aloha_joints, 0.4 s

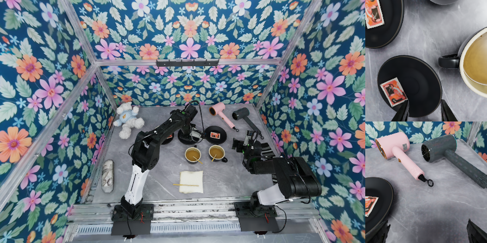R joints -1 85 18 45 6 6, 369 -323 80, 91 -10 -41, -12 -99 -3, 96. L joints -36 124 112 -61 9 78, 383 1 107, 11 -28 -95, -89 39 -22, 37. Camera -126 67 876, 64 -2 -77, -2 -100 0
[-0.627, 2.166, 1.946, -1.067, 0.164, 1.364, 0.38, -0.010, 1.487, 0.310, 0.786, 0.099, 0.102, 1.00]

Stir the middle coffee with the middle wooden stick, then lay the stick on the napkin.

[-0.719, 1.975, 1.770, -1.115, 0.242, 1.511, 0.35, -0.010, 1.487, 0.310, 0.786, 0.099, 0.102, 1.00]
